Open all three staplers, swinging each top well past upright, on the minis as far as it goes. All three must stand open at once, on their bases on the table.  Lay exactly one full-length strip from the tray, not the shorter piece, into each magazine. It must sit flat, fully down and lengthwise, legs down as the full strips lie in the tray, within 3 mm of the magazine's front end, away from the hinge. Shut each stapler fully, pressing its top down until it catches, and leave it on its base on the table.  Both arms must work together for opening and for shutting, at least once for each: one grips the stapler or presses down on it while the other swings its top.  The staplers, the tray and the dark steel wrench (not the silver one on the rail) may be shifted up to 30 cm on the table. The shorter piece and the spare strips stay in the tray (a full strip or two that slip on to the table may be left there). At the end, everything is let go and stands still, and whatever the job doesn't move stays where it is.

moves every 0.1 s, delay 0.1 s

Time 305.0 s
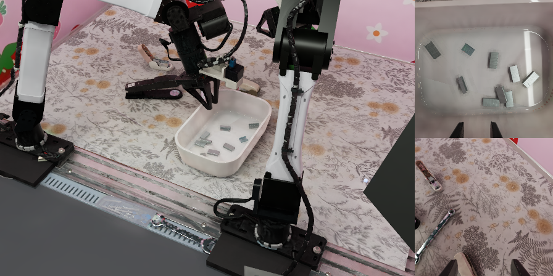C544 R536655507452561563582507557048 L504679456531592477444498417025

R508487497504504496500 L518521473499508498500
R507488497504503497500 L513516481500505498500
R507487497504503497500 L510515488500503498500
R506487497504503497500 L508516493
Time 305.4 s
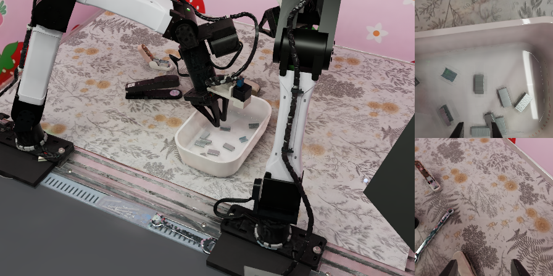C544 R537654507452561563583507556048 L508684448530592474438498422025

R506488498504503497500 L505520495
R504492500503502498500 L502522495
R503498501 L500521495
R502503501 L500518495
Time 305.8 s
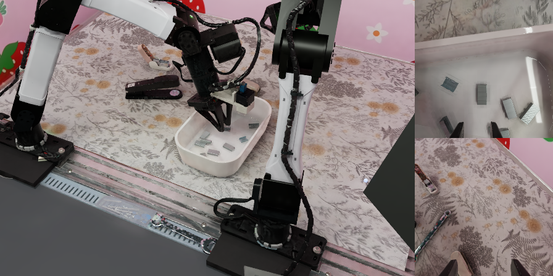C544 R538650506455559567584502554048 L510687447532591474437500422025

R500504500 L500517494
R500503500 L498518494
R499503500 L498519494
R499502500 L497516495
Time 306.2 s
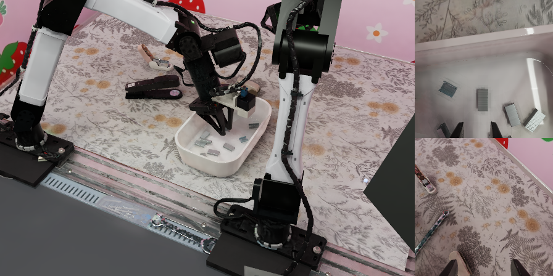C544 R538651506456560567584502554048 L511690447533591474437500422025

R499502500 L498513495
R499502500 L497510496
R499502500 L497510496
R499502500 L496510496
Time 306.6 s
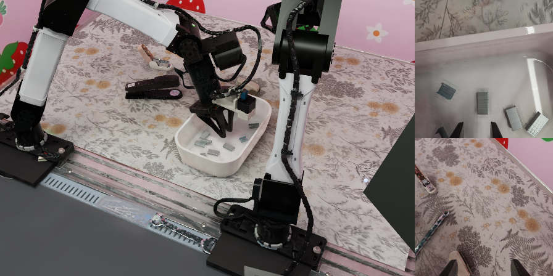C544 R538651506456560567584502554048 L511691447533591474437501423025

R499502500 L496510496
R499502500 L496509496
L497506497
L499502499
